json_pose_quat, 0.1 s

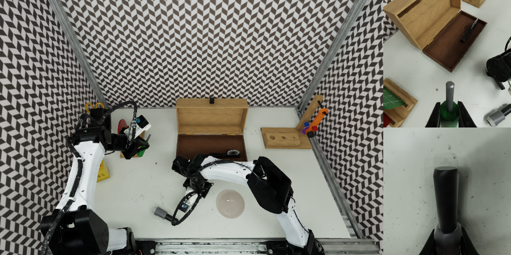R 218 48 14, 0 1 -100, 51 86 1, 26. L 317 245 248, 41 -58 -70, -82 -57 -1, 22. Camera -119 57 879, 63 1 -77, 0 -100 -2
{"right": {"position": [0.218, 0.048, 0.014], "rotation": [0.003, -0.262, -0.965, -0.005], "gripper": 0.026}, "left": {"position": [0.317, 0.245, 0.248], "rotation": [0.172, 0.817, -0.429, 0.344], "gripper": 0.022}}

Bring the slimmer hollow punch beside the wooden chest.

{"right": {"position": [0.218, 0.048, 0.015], "rotation": [0.002, -0.263, -0.965, -0.004], "gripper": 0.000}, "left": {"position": [0.317, 0.244, 0.247], "rotation": [0.175, 0.820, -0.424, 0.343], "gripper": 0.000}}
